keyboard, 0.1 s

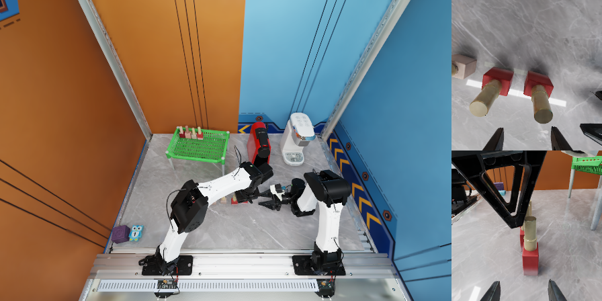R 163 843 393, -100 6 1, 1 2 100, 42. L 82 800 378, -4 99 12, 97 1 23, 41. Camera 892, 0 77 64, 100 1 0

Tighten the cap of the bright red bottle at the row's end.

R> x1 L> f1 s2 i1 e5 j1 z5
